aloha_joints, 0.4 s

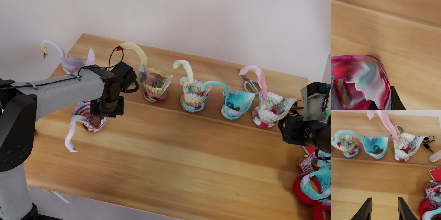R joints -5 73 74 -49 -6 -7, 349 -318 261, 66 6 -75, 9 -100 0, 39. L joints -21 111 81 -52 -18 -36, 382 219 72, 24 25 -94, 31 -94 -17, 13. Camera -3 -1 715, 57 2 -82, 18 -98 10
[-0.370, 1.934, 1.414, -0.908, -0.318, -0.633, 0.15, -0.080, 1.282, 1.298, -0.864, -0.108, -0.125, 0.42]

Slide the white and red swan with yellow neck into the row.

[-0.346, 1.838, 1.315, -0.781, -0.235, -0.192, 0.13, -0.081, 1.281, 1.298, -0.864, -0.108, -0.125, 0.43]
